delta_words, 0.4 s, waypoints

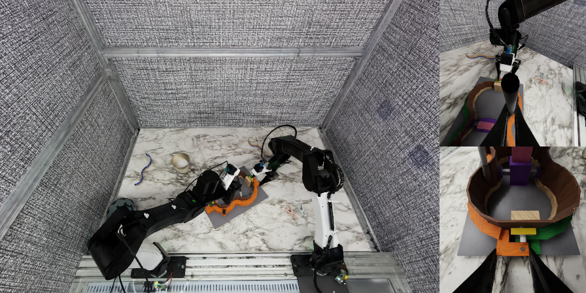R 187 848 492, -60 72 -34, -50 -1 87, 47. L 73 720 393, 78 40 48, 58 -17 -80, 9. Camera 880, 0 77 64, 100 0 0

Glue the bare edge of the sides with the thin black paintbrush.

R right 2 down 2 ccw 1 tipright 1 close 44 L left 31 down 5 near 8 ccw 2 tipleft 3 close 9
